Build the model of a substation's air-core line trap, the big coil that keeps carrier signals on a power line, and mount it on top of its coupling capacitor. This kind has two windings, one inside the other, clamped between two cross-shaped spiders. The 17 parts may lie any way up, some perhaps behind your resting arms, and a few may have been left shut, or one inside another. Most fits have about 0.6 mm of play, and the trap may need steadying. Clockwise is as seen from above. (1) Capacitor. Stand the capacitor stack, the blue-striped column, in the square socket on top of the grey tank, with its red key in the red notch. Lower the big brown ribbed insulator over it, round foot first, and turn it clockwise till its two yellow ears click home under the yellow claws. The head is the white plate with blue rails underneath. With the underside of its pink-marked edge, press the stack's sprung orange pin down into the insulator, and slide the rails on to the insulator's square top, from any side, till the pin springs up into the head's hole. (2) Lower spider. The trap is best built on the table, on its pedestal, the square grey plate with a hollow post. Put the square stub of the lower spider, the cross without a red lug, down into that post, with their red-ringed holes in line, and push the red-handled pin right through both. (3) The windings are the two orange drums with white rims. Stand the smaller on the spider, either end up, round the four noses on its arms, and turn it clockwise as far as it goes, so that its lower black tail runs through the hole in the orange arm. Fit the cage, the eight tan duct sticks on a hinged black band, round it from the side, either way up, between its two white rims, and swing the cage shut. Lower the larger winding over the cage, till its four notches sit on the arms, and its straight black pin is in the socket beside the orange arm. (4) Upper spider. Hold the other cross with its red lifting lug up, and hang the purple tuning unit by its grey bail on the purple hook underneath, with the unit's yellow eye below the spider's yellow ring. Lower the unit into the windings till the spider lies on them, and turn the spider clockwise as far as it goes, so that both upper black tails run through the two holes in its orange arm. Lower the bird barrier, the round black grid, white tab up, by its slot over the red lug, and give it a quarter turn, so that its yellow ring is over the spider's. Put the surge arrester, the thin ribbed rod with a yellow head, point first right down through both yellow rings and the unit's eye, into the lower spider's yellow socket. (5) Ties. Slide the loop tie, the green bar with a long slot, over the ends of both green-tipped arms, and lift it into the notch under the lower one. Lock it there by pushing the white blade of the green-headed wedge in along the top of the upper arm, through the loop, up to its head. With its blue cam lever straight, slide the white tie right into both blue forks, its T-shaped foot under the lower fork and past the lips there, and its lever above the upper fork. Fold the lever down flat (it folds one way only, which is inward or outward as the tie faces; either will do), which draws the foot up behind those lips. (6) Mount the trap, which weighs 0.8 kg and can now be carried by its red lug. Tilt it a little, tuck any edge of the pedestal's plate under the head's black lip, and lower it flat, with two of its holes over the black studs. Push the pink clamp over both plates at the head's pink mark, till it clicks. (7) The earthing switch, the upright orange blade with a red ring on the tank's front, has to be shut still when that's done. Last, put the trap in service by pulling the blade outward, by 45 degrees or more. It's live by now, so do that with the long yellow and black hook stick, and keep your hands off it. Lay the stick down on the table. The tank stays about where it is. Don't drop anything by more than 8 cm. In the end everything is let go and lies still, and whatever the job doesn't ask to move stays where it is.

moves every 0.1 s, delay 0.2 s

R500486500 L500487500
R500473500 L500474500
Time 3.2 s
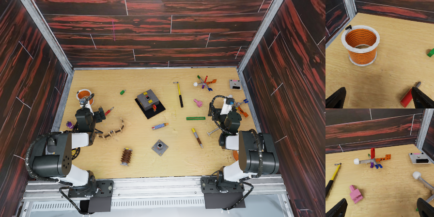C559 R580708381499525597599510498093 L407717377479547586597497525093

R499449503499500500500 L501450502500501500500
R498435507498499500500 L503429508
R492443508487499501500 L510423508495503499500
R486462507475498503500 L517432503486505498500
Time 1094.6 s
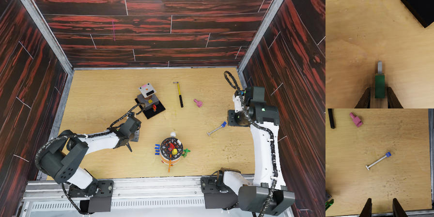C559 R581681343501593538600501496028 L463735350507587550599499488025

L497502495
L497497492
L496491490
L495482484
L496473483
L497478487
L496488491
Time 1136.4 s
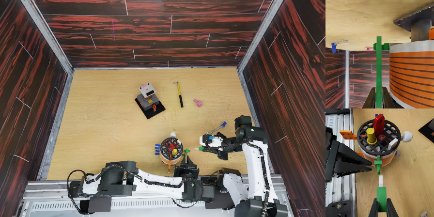C559 R547694314429570509512499599011 L530709311510546588401499512012

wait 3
L501500500
L501500501
L501501503
L501501504
L501501504
L501501503
L501501503499501499500
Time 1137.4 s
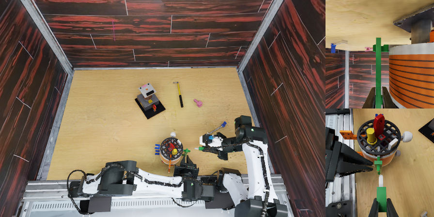C559 R547694314429570509512499599011 L530710312510546588401499511012

L501501503
L502500504
L504497503
L503496503
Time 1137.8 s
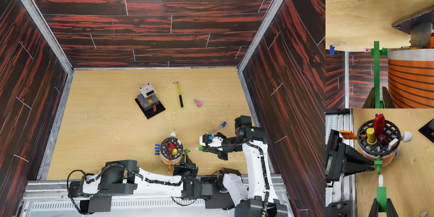C559 R547694314429570509512499599011 L530711313509546588401498511012

L502497504
L502498504
L502498504
L502497503
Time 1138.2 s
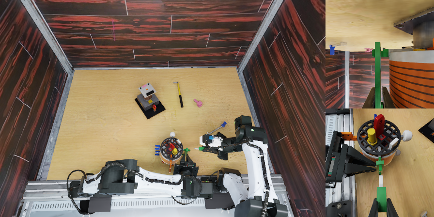C559 R547694314429570509512499599011 L530712314510546588401499512012

L502496501
L501496501
L501496501
L501496501
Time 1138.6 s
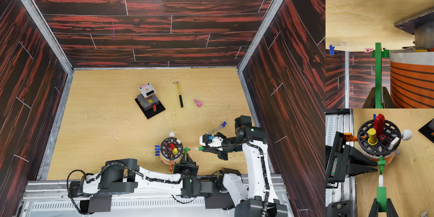C559 R547694314429570509512499599011 L530712314510546588401499512012

L501496500
L501496500
L501496499
L501496499
L501496499
L501496499
L501496499
L501496500
L501497500
hold
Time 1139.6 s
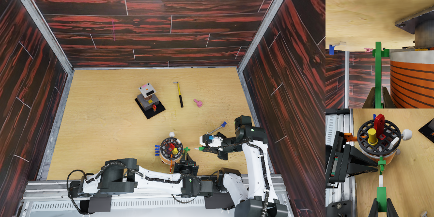C559 R547694314429570509512499599011 L530711315510546588401499512012

hold
hold
L500501500499501500487
L500501500499501500487
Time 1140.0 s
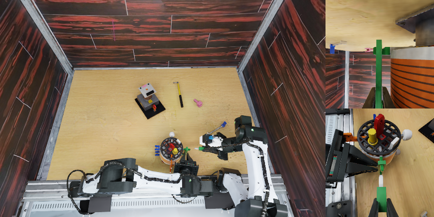C559 R547694314429570509512499599011 L530711314511547588401500512012

L500500500500500500494
L501500500500500500494
L501500500500500500494
hold
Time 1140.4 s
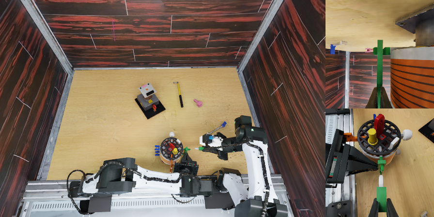C559 R547694314429570509512499599011 L530711314511547587401500513007

hold
hold
hold
L500500500500500500514
L501500500500500500505
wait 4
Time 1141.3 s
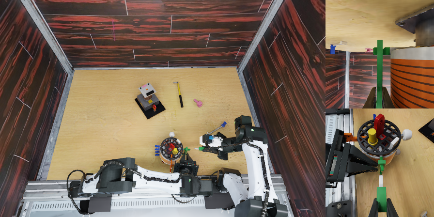C559 R547694314429570509512499599011 L530711314511547587401500513011

hold
L500500501
L500500502
L500500503
L500500503
L500500503
L500500503
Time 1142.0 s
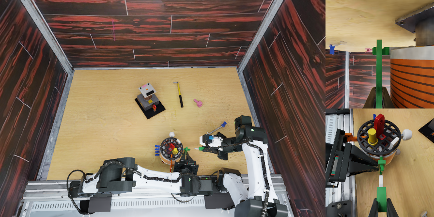C559 R547694314429570509512499599011 L530711315511547587401499512011

L500500502
hold
hold
hold
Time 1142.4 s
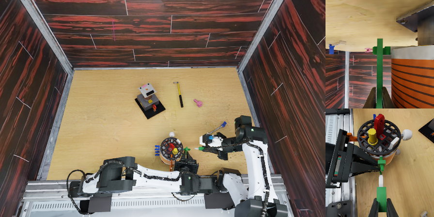C559 R547694314429570509512499599011 L531711316511547588401500512011

hold
hold
hold
hold
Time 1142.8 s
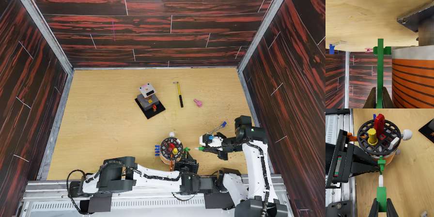C559 R547694314429570509512499599011 L531711316511547587401500513011

hold
hold
hold
hold
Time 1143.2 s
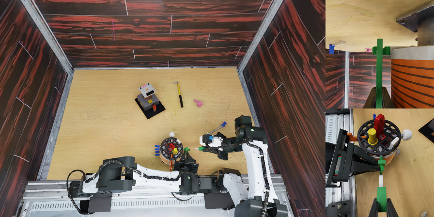C559 R547694314429570509512499599011 L531711316511547587401500513011

hold
L500500500500500500488
L500500500500500500488
L500500500500500500493
L500500500500500500494
L500500500500500500494
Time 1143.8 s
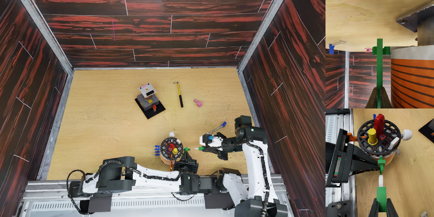C559 R547694314429570509512499599011 L530711316511547587401500513007

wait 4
L500498499501496500494
L500496498502493500494
L501494498502493499494
L501499499503495500494
L499499501504496500494
L500498501504498501494
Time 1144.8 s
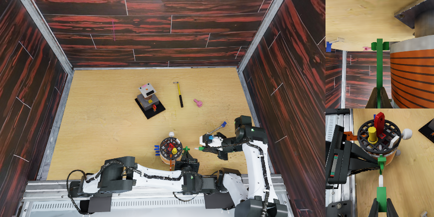C559 R547694314429570509512499599011 L530708316508548587400501508007

L499497501504498503494
L499497501505499503494
L499497502505499504494
L498498502505499504494
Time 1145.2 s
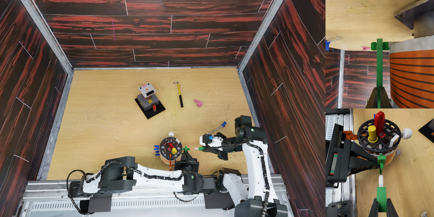C559 R547694314429570509512499599011 L530708316507548587400502506007

L498499502505499504494
L498499502505499504494
L499498502505499503494
L499498502505499503494
L500499501505500502494
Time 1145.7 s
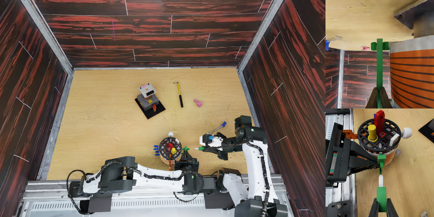C559 R547694314429570509512499599011 L530708316506548587400502506007

L501499501504500502494
L501500500504500502494
L501501500503500502494
L501502500503500502494
L501502500503500503494
L501502500504500503494
L501502500504500503494
L501502500504500503494
L501502500504500503494
L501502500504500503494
L501501500504500503494
L500500501504499502494
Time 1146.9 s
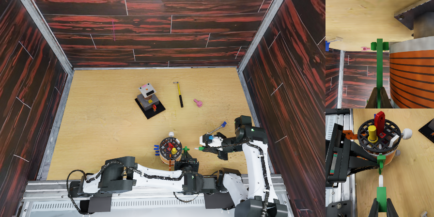C559 R547694314429570509512499599011 L530708316506549587400502506007

L500500501503499501494
hold
hold
hold
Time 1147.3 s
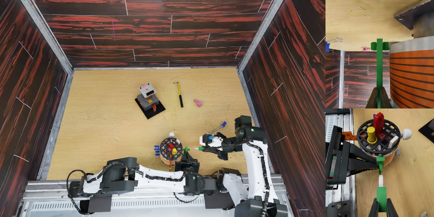C559 R547694314429570509512499599011 L530709316506548587400501506007

hold
L499499502
L499499502
L499499502
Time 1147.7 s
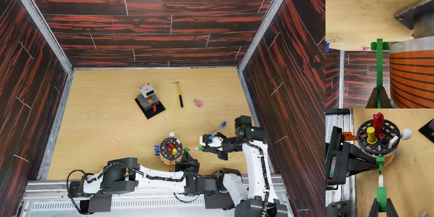C559 R547694314429570509512499599011 L530709315505547588400500506007

L499499502
L499499502
hold
R497506502500498499490
R494510503500497499490
R493514504500496498490
R494516504499497498490
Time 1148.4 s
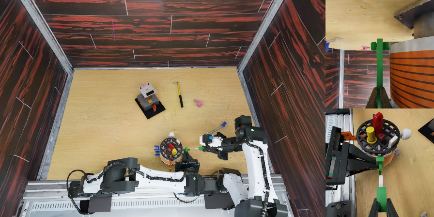C559 R547694314429570509511498599011 L530709316505547588400500506007

R497513505
R497511505
R496510504
R494510502
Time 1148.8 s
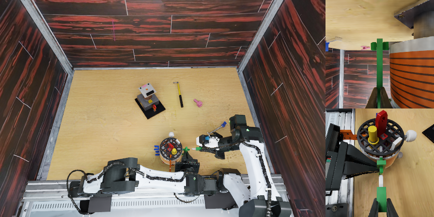C559 R545697315429570506507498600011 L530709316505546588400500506007

R494510502
R496508503
R499507503
R501506503501502498490
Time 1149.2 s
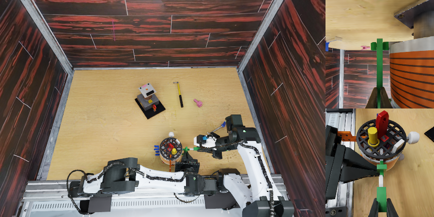C559 R542698315429570505506499600011 L530708316505546588400500506007

R502506502
R502506501
R502506501
R502506500
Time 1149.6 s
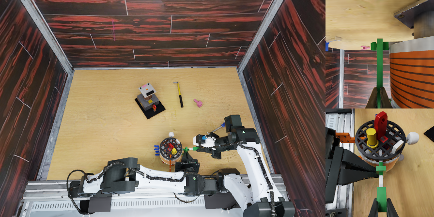C559 R542698315429570506507499600011 L530708316505546588400500506007

R502506500
R502505500
R502504501
R502504501
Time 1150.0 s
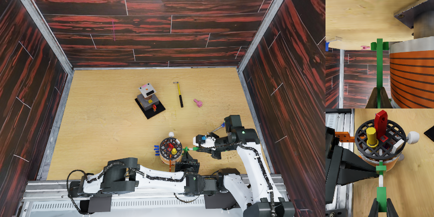C559 R542699315429570506507499600011 L530708316505546588400500506007

R502504500
R501503500
R501503500
R501503500
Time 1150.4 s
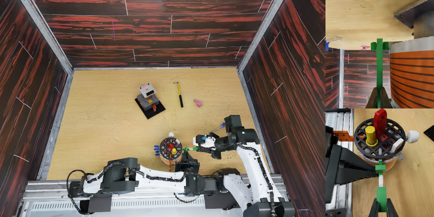C559 R542699315429570506507499600011 L530708316505546589400500506007

R501503500
R501503500
R501503500
R501503500
R501502500
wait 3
R498500500500500499490
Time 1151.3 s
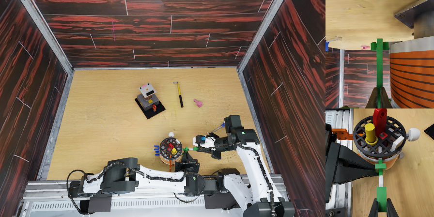C559 R542700315430571506508499600011 L530708316505546589400500506007

R497500501499500498490
R496500501
R497500503
R499500503
R500500503
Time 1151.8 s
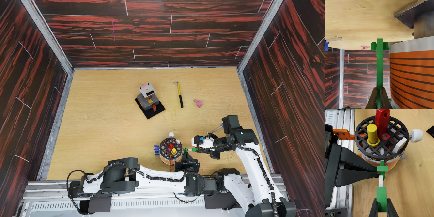C559 R541700315431572505506499600011 L530708316505546589400500506007

R501500503
R501500502
R501500502
R501500502
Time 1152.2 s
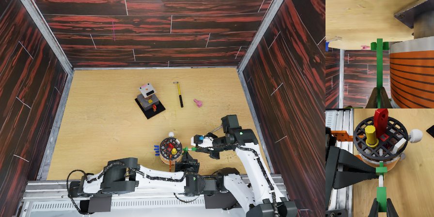C559 R541700315431572505507500600011 L530708316505546589400500506007

R501500502
hold
R501500502
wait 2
R499500501
R498500501
R497500501
R496500501
R496500501
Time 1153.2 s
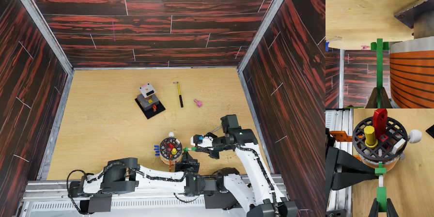C559 R540700315431572505507499600011 L530709316505546589400500506007

R496500501
R497501501
R496501501
R497501501
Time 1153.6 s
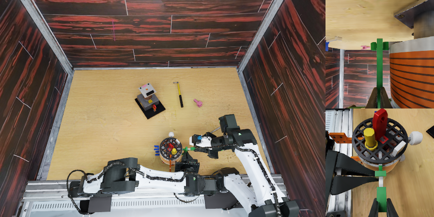C559 R539700315432573505507500600011 L530709316505546589400500506007

R498501501
hold
hold
R498501501
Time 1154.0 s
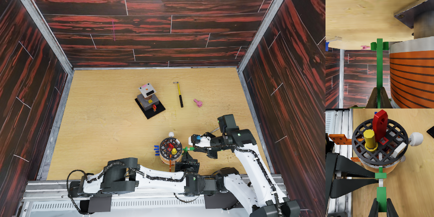C559 R539700315432573505507500600011 L530709316505546589400500506007

R496501501
R495501502
R495501502
R496501502
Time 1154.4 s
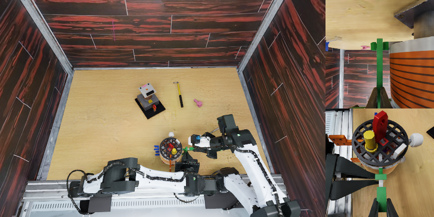C559 R538700315431573505507500600011 L530709316505546589400500506007

R496501502
R496500502
R496499502501500501490
R496498502
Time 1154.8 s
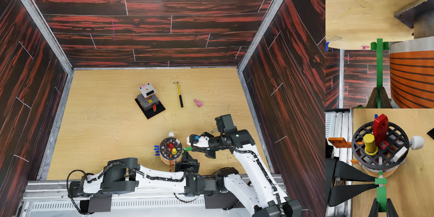C559 R537700315431573505507500600011 L530709316505546589400500506007

R495498502502499502490
R496498502
R497498502
R497498502
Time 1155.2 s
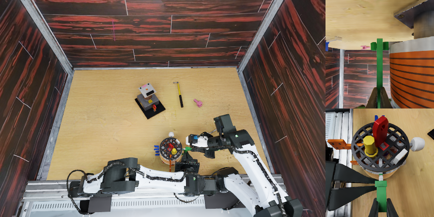C559 R536700316432573505507500600011 L530709316505546589400500506007

R497498502
R497498502
R497498502
R497498502
R497498502
R497498502
R498498501
R498498500
R498498500
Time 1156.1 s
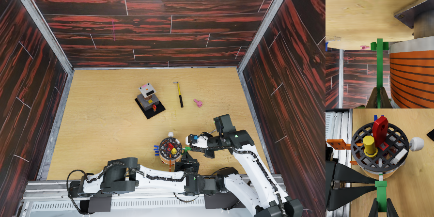C559 R536700316431572505507499600011 L530709316505546589400500505007

R498498500
R498498500
R498498500
R498498500
R498498500
R498498500
R498498500
R498498500
R499498500
R499498500
R499498500
R499498500
R499498500
R501502496497501499490
R504506493494501497490
R504506493494501497514
R504506493495501497510
R504506493495501497508
R505506493495501497500
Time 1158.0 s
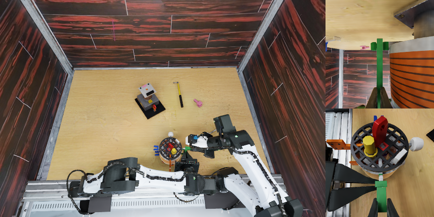C559 R535700316431572505507499600017 L530709316505546589400500505007

R505506493495501497500
R505506493495502496500
R508504493495502496500
R511501494495502496500
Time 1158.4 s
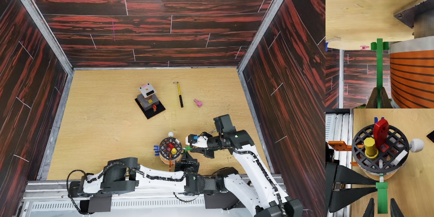C559 R535700316430572505506499600021 L530709316505546589400499506007

R515498493495502496500
R516494492496501496500
R519488491496499496500
R520485488496498496500
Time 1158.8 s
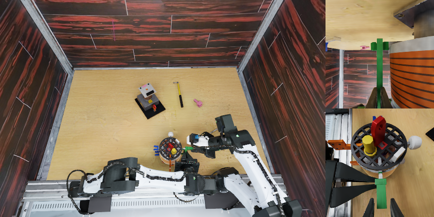C559 R537699316431572506509500600021 L530709316505546589400499506007

R516490487495498496500
R510497484494497497500
R505502484494496497500
R504502487494498497500
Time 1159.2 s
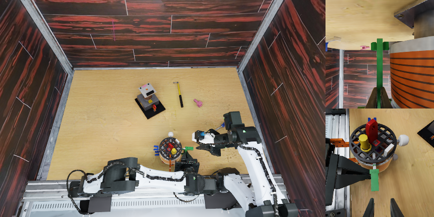C559 R541695317431572509511498599021 L530709316505546589400500506007

R504502489494499497500
R504502489494499497500
R504502490494499497500
R504502490494499497500
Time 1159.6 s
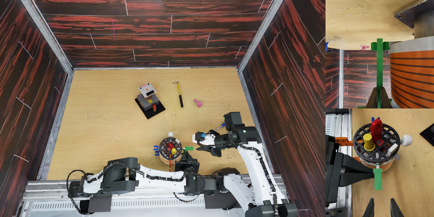C559 R541695316431572507509498600021 L530709316505546589400500506007

R504501490495499497500
R504501490495500497500
R504501490495500497500
R504501490495500497500
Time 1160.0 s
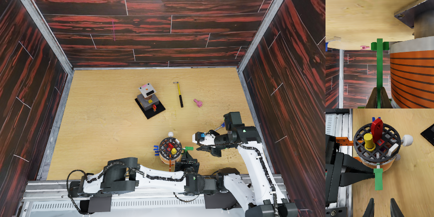C559 R541695316431572507508498600021 L530709316505546589400500506007

R504501490495500497500
R504501490495500497500
R504501490495500497500
R504501492495500497500
R504501494497500497500
R504502496498500497500
R504503497498500497500
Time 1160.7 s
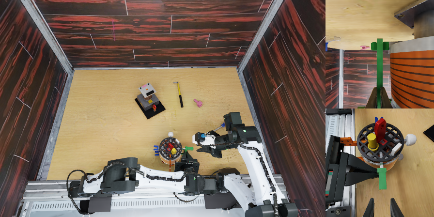C559 R542694315431572505508501600021 L530709316505546589400500506007

R504503498499500497500
R504503499
R504503499
R504503499
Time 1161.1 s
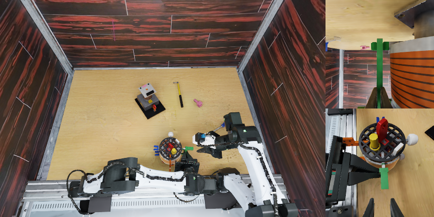C559 R542694314431572504508502600021 L530709316505546589400500506007

R504503499
R504503499
R504503499 L497503499499500504494
R504503499 L494506499499500508494
R503502500 L495506499499500508494
R502501500 L496507499499500508494
L496507500499500507494
L496507500499500507494
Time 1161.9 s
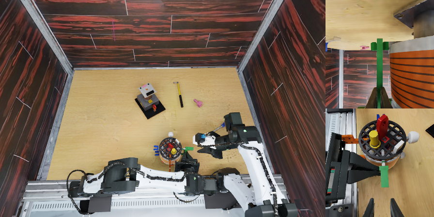C559 R542695314432573504508502600021 L530709316504546589400499505007

L496507500499500507514
L496507500499500507506
L496507500499500506500
L496508500499500506500
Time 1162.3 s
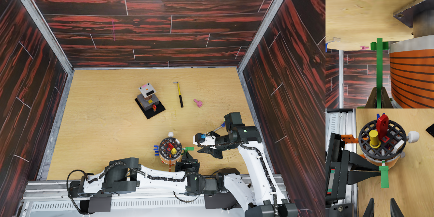C559 R542695314433574504508502600021 L530708316503546589400497505012

L496508500499500505500
L496508500499500505500
L497508500499500505500
L497507496499501505500
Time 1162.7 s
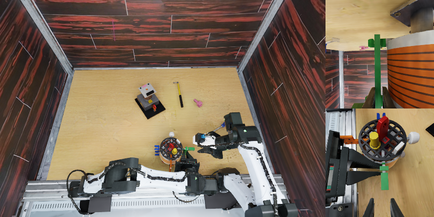C559 R543695314433574504508502600021 L529708316503546589400496505013

L497505493499501505500
L497502489499500504500
L496499487499500504500
L496500488499499504500
L494503491499499506500
L493505493499499506500
